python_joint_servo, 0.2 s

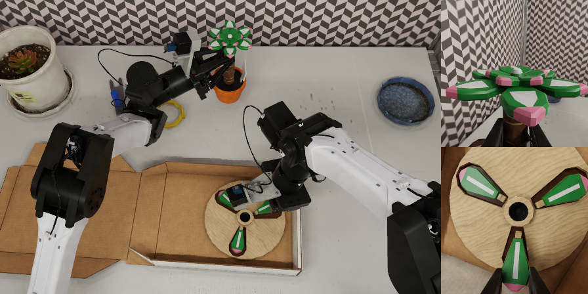R joints 29 108 78 -61 -12 -79, 281 -108 58, -13 18 -97, 95 32 -6, 27. L joints -19 144 97 64 45 -13, 560 -10 181, 42 -88 20, -91 -42 2, 26. Camera -1 -5 851, 46 1 -89, 1 -100 0
right.servo_j([0.504, 1.882, 1.370, -1.067, -0.218, -1.385])
right.gripper.move(0.027)
left.servo_j([-0.323, 2.520, 1.695, 1.117, 0.780, -0.219])
left.gripper.move(0.026)

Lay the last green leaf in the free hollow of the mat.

right.servo_j([0.506, 1.900, 1.340, -1.026, -0.226, -1.392])
right.gripper.move(0.016)
left.gripper.move(0.012)
